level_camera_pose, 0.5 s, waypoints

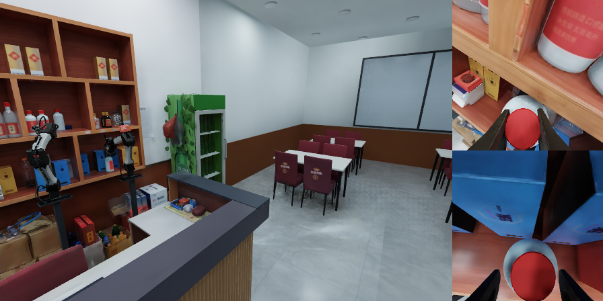R -1288 609 2224, -58 72 39, 55 0 83, 63. L -1552 333 1701, -93 27 25, 17 -28 95, 31. Camera 786, 0 24 97, 100 0 0
R178652806442572539555500583063 L112583675407527525517472595031

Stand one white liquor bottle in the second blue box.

R175650808440570540556500583062 L108588678407530521513474596000
